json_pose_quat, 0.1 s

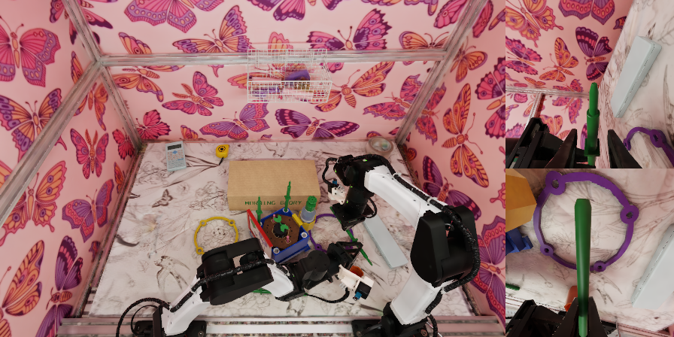R 274 -217 104, -14 2 -99, 32 -95 -6, 9. L 200 -232 107, 47 -88 -7, -14 0 -99, 30. Camera -128 62 880, 64 1 -77, 0 -100 -1
{"right": {"position": [0.274, -0.217, 0.104], "rotation": [0.019, -0.984, -0.161, 0.069], "gripper": 0.009}, "left": {"position": [0.200, -0.232, 0.107], "rotation": [0.125, -0.222, 0.697, -0.670], "gripper": 0.030}}

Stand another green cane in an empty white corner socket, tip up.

{"right": {"position": [0.275, -0.218, 0.104], "gripper": 0.000}, "left": {"position": [0.204, -0.234, 0.107], "rotation": [0.120, -0.221, 0.701, -0.667]}}
